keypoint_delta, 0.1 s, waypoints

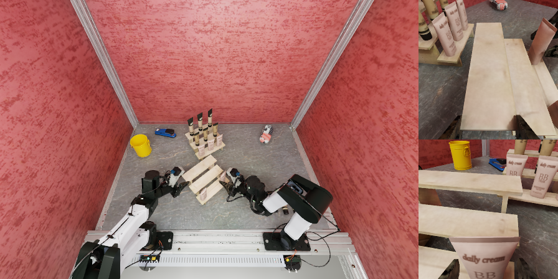R 87 806 393, -75 27 61, 63 0 78, 56. L -115 776 371, 68 43 59, 65 0 -76, 51. Camera 894, 1 78 63, 100 -1 0

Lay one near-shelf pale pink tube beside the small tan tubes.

R497503501496497497502500503 L500500500495500506505500493
